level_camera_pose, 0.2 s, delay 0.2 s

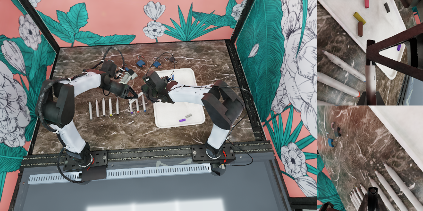R -84 799 508, -48 72 50, 50 69 -52, 11. L -133 798 474, 78 62 -7, 52 -70 -49, 11. Camera 888, -2 88 47, 100 2 0
R479700377452572550550569448011 L467699369578562493552430451011

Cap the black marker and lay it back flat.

R479700377452572550551569449000 L467699368579561493551429451000
